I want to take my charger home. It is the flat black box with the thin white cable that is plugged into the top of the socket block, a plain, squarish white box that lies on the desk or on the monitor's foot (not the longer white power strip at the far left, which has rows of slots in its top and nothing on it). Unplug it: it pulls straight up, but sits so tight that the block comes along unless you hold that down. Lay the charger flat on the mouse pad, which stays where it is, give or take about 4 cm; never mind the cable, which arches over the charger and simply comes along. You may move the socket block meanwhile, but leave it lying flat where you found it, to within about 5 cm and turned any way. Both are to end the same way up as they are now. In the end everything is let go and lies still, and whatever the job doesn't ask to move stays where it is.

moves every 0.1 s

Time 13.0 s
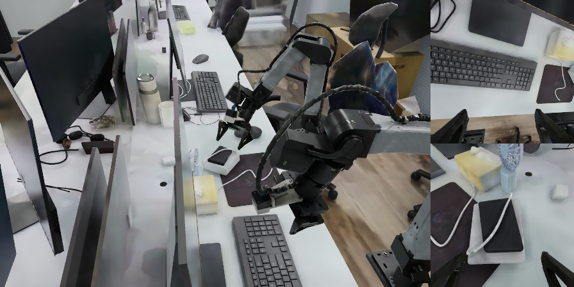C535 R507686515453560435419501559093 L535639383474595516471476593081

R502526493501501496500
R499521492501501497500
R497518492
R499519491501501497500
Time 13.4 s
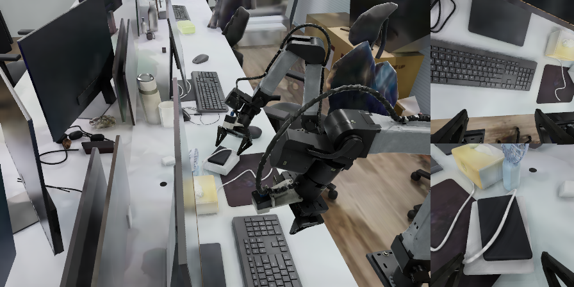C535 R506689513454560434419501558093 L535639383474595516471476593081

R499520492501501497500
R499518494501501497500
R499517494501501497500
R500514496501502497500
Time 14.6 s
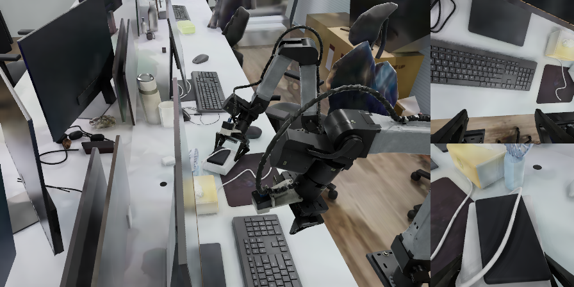C535 R504694509455560434419502558087 L535639383474595516471476593081

R503509501502501497460
R503509501502502497460
R503509501502502497460
R503509501502502497490
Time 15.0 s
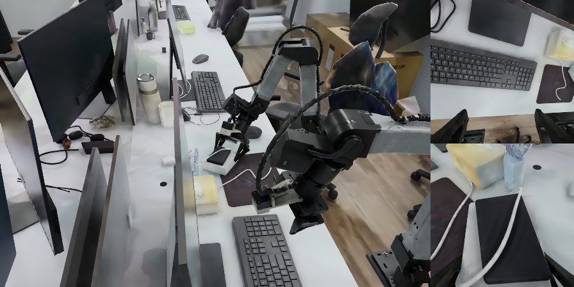C535 R504694509454560434419502558087 L535639383474595516471476593081

R504509501501501497490
R504508501
R504508501502501497490
R504508501502501497490
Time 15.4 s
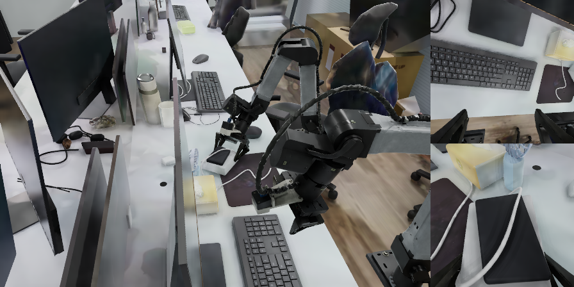C535 R504694509454559434419502558087 L535639383474595516471476593081

R504508501502501497490
R504508501502501497490
R505508501502501497490
R501496500501500500490 L500503504501499499500
R497484499500499503490 L499506508502499498500
R501471496500500503490 L499510516503498496500
R505458493501500503490 L498515522505497494500
R504457491500499504490 L498515522505497494500
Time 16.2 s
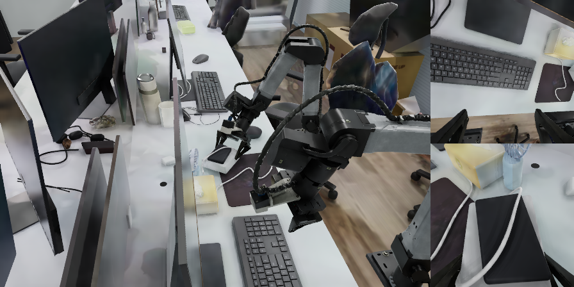C535 R505690509454563437420501560087 L535640386477596518470476592081

R509455482497499506490 L499517523505495493500
R515458475496500505490 L501519525506495493500
R513466478496500505490 L502517521505496494500
R516469475495501505490 L502518521505495493500
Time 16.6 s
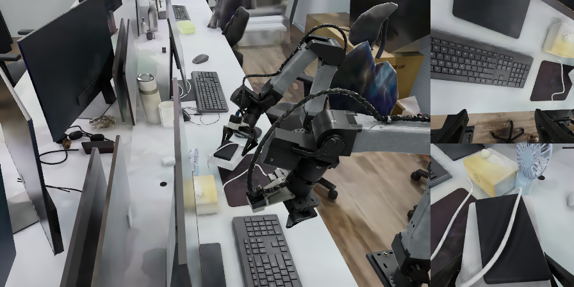C535 R511683503453563438420500560087 L535644392481596520466474590081

R516474473495503506490 L502517522505495493500
R515476473495504507490 L502517522504496493500
R515472469494504509490 L504519523504496492500
R509468469493506511490 L505519523504495492500
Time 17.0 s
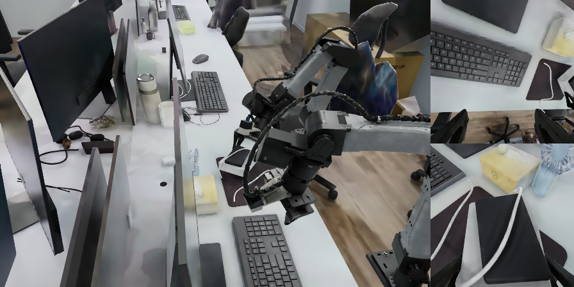C535 R521684495455566440422503562087 L535647397485596522462474589081

R506467470493507512490 L505518522504495492500
R507466469491507512490 L507519522504495492500
R508466469491509512490 L507519522504495492500
R506466470490509512490 L508519521503495492500
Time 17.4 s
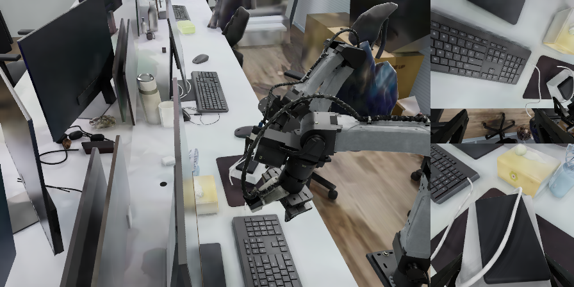C535 R531683485453566441423502564087 L536651403490597524458474587081

R507465469489510511490 L508518522503495491500
R506464469488512510490 L509519522503495491500
R506464469488512510490 L509519521503495491500
R508464468487512509490 L511519521502495491500
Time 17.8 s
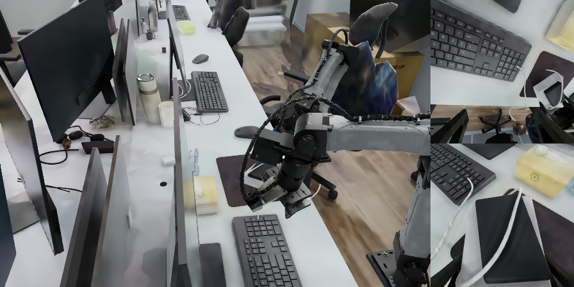C535 R540683476451566443425502566087 L538654409495597525454475585081

R509466469487514508490 L511519522502494491500
R507467470486514507490 L512519521502495491500
R509467468486514506490 L513519520502494491500
R509465465486515506490 L514520520501494490500
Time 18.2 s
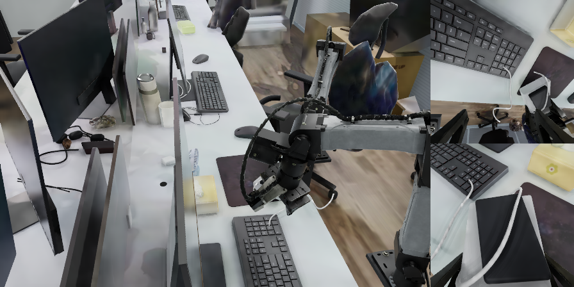C535 R548686471450568446427500569087 L539657414499596526451477584081

R507460464484515506490 L514519519501495491500
R509460462484515506490 L515520520500495490500
R511464463484516505490 L517521520500494489500
R508468469486515505490 L515519517500495490500
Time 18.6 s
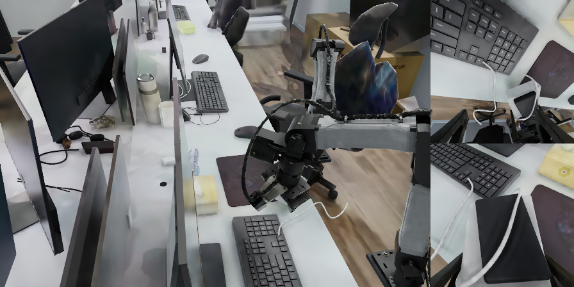C535 R558684460445567449431499573087 L542661420504596526446480582081

R510472470486514504490 L518521518500494489500
R511474471487515504490 L520522520499494489500
R513479469488514504490 L524524522499493488500
R515483469488512504490 L526524523498493487500
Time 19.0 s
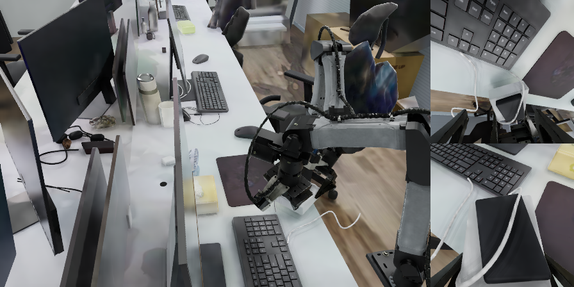C535 R564685454443566452435499576087 L546665425509596526443484580081

R509488475488512504490 L526524521497492487500
R505493480489512504490 L526524521497492487500
R500496484489510505490 L527524519497492488500
R497496485488508505490 L527523516496493488500
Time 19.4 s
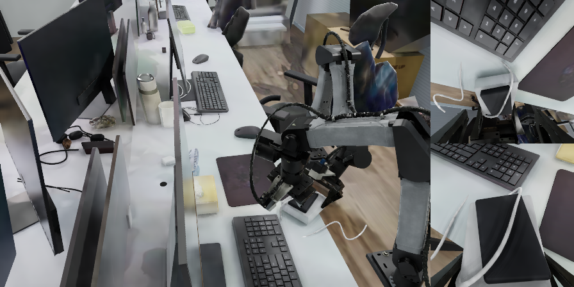C535 R570691450440567456439498579087 L551670432516595525438490578081

R494490485487507505490 L523519512496493490500
R494491488490505504490 L520516509497494491500
R495494492493504504490 L518514505497495492500
R496496495495503503490 L517513503497496492500
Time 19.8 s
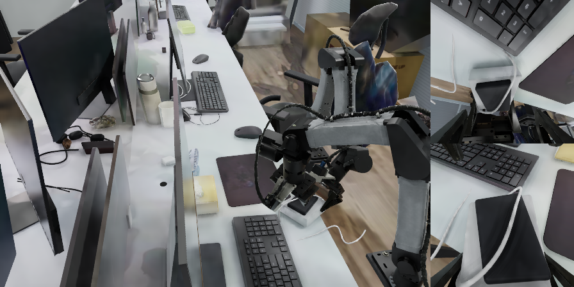C535 R569693448437563455442501582087 L555673436519595524434494575081

R497498497496502502490 L517513503497496492500
R498500498497502501490 L517513503497497493500
R499503500 L517512502497497493500
R499505501499501500490 L517512502497497493500
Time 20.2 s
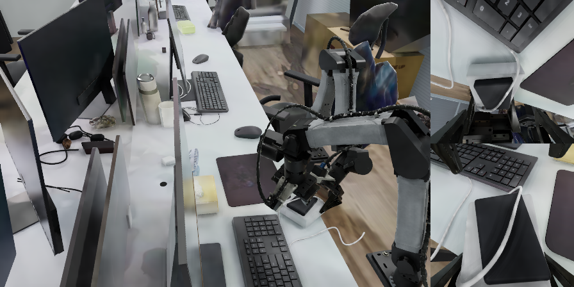C535 R568694448436562455443501582087 L556674437521595524433496574081

R500506502 L516512502497497493500
R500505502 L515511500497498493500
R500505502 L513510499497498494500
R501505503 L512509498497499494500
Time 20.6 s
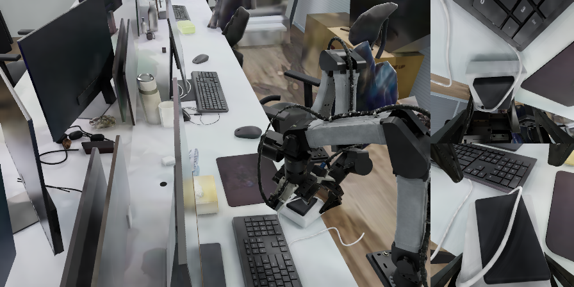C535 R568694448435561454444502583087 L557675438522595524432497573081

R501505503 L512509498497499494500
R501505503 L512509498497499494500
R501505503 L511507498497499495500
R501505503 L509504498498499497500
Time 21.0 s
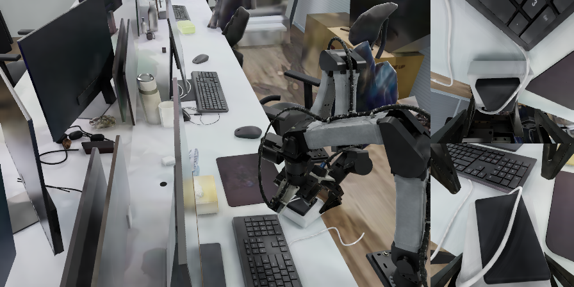C535 R568694448435560454444502583087 L559677438525594522432501573081

R501505503 L506501498
R501505503 L503500498
R501505503 L501498499
R501505503 L500498499
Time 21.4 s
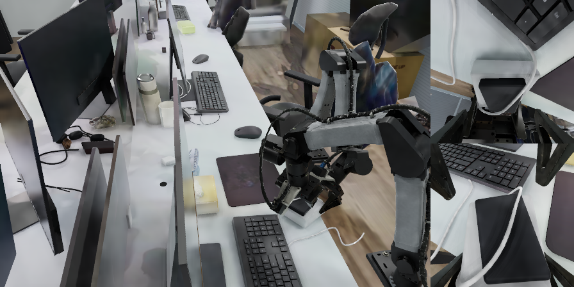C535 R568694448435560454444502583087 L560678438526594521431503572081

R501505503 L500498499
R501505503 L499498500
R501505503 L499498500
R501505503 L499498500
R501505502 L499498500
R501505503 L499498500
R501505502
R502505502
R502505502
R502505502
R501505503
R501505503
R501505503
R501505503
R501505503
R501505503
R501505503 L503505504
R502505502 L505510508
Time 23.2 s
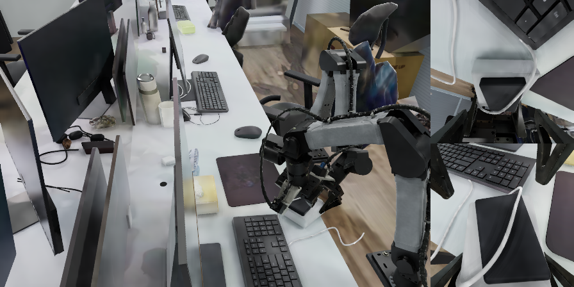C535 R568694448435560454444502583087 L561677438526594521431502573081

R502505502 L508516510500499500500
R502505503 L508520512
R501505503 L505522511
R501505503 L502522510
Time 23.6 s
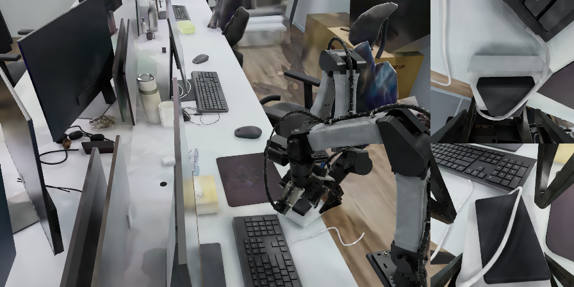C535 R568694448435560454444502583087 L564681440526594521432503573081

R501505503 L500521508
R502505502 L500521506
R501505502 L499519505
R502505502 L500518503
